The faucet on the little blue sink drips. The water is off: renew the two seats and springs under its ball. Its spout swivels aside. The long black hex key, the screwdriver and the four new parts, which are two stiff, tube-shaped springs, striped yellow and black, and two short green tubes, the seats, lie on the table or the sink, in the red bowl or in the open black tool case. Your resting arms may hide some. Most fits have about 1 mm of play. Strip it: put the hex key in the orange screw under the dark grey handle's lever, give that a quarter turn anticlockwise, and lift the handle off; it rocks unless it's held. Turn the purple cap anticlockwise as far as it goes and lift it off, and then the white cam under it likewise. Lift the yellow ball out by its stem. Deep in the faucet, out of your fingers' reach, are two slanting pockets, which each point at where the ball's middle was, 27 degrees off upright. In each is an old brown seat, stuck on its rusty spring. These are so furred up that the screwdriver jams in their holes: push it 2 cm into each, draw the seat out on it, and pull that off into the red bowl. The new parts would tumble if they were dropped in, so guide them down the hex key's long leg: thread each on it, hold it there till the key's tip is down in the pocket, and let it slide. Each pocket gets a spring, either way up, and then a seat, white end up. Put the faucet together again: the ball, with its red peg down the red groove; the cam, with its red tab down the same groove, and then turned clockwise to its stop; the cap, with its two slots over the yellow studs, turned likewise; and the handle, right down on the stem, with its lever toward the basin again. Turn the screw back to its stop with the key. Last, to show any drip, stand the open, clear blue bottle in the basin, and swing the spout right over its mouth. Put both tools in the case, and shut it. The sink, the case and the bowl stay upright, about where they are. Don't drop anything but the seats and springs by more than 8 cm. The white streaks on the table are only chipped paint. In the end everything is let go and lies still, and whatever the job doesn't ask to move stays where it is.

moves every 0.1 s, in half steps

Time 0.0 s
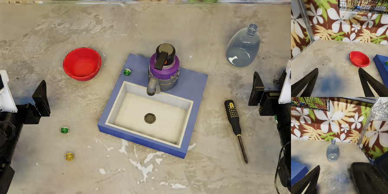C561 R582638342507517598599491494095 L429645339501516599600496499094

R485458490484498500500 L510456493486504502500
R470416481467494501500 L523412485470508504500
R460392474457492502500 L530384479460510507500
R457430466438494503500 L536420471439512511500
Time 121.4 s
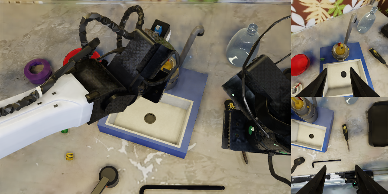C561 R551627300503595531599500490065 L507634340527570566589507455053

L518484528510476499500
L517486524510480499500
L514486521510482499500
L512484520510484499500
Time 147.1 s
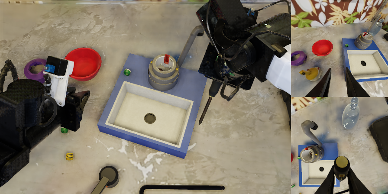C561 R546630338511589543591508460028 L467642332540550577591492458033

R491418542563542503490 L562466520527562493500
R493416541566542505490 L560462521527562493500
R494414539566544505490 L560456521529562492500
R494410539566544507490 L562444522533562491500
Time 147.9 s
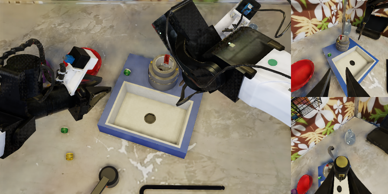C561 R539615344531562572577529443028 L481639336576539551557496418033

R482452538558538507490 L553452519533560491500
R482480532545530506490 L553456520530560490500
R481498528536522509490 L551464519528560490500
R489490522529516508490 L554472522525560491500
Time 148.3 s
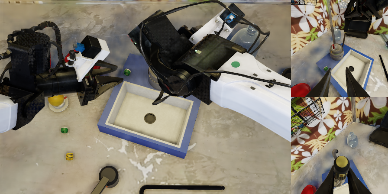C561 R535617347539552576572535440028 L490635341589532533533505406033

R498480515525512508490 L554476524523560494500
R500474515524510510490 L540482516517546493500
R502474516524510510490 L535490513513536494500
R502476516524510510490 L528496511509530495500
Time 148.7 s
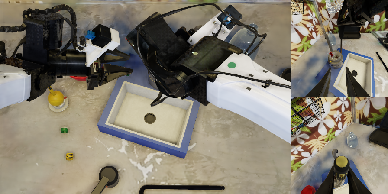C561 R535618347539552576572534439028 L496632345594529517515512402033

R502474516524510510490 L529496521507526496500
R500474516524510512490 L527496522507522496500
R496474516520508513490 L523498514505520495500
R492474515518506514490 L522500511503518495500
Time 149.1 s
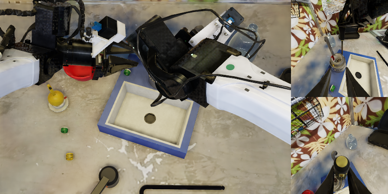C561 R536617347543548577570535439028 L499631349595528511507514401033

R490478515516502514490 L519500509503516495500
R487478514514502515490 L519500509503516495500
R487482514513500515490 L519500509503516495500
R487482514513500515490 L518500512503514495500
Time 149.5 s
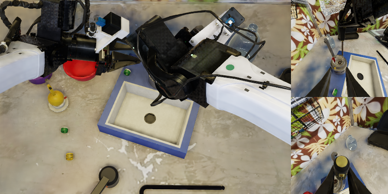C561 R537617347544547577570536438028 L502631351596528508503515401033

R487482512513500515490 L514500506503512495500
R487482512513500515490 L511502501501510496500
R487482512511500516490 L508502498501510496500
R487482512511500516490 L508500500503510495500
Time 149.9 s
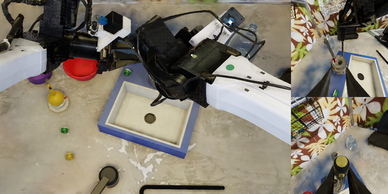C561 R537617347544547577570536438028 L502631351596528506502515401033

R487482512511500516490 L507500502503508495500
R487482512511500516490 L507500502503508495500
R487482512511500516490 L504502501501506496500
R487482512513500515490 L504498499501504496500
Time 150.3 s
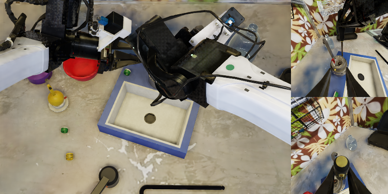C561 R537617347544547577570536438028 L503632352596527503499515401033

R487482512511500516490 L502496501
R487484512510500514490 L502494501
R487484512510500514490 L501496504
R487484512510500514490
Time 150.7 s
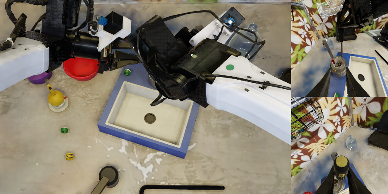C561 R537617347544547577570536438028 L503631351597525503498516401033

R487482512511500516490
R487482512511500516490
R487482512510500514490
R487484512510500514490
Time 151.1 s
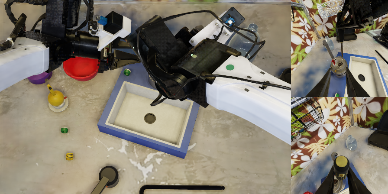C561 R537617347544547577570536438028 L503631352597525503499517401033

R481492514510500514490
R479500514510500514490
R475506515510500514490
R475506515510500514490
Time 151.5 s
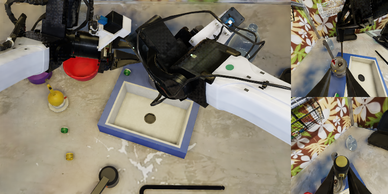C561 R537617348544546577570536438028 L503631352597525503499516401033

R473510516510500514490
R469516515509498516490
R466522513507496517490
R463528515505496517490
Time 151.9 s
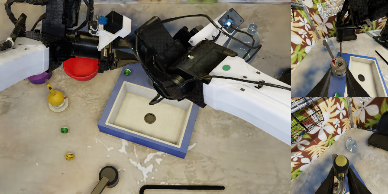C561 R537616348546543578569537438028 L503631352597525503499516401033

R460530513503494518490
R462530513503494518490
R462530513501494518490
R462530513501494518490
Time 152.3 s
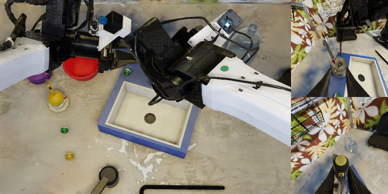C561 R537616348547542578569537438028 L503631352597525503499516401033

R462530513501492518490
R462530513499492519490
R462530513499492519490
R462530513499492519490
R462530513499492519490
R460536513499492519490
R456540514499492519490
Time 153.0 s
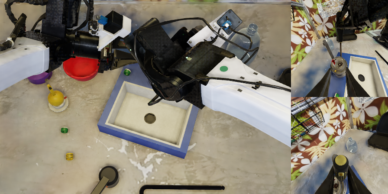C561 R537616348547541578569538438028 L503631352597525503499516401033

R454544515500492521490
R452550515500492521490
R450554516498492521490
R448558516498490521490
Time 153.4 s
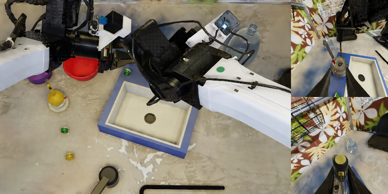C561 R537616349549538578569538438028 L503631352597525503499516401033

R448562514496490522490
R444568515494488524490
R442570516492488525490
R440576515490488525490
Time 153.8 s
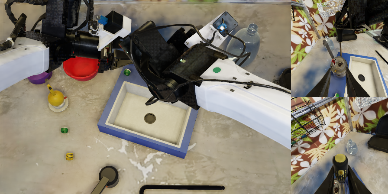C561 R537616349551536578569538438028 L503631352597525503499516401033

R438580515491486527490
R435584514489484528490
R433584512488484530490
R431580513490482532490
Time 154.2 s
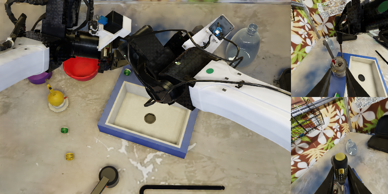C561 R537619350553534578569537437028 L503631352597525503499516401033

R429578513488482532490
R427584514488482532490
R423588513488482532490
R423592513487480535490
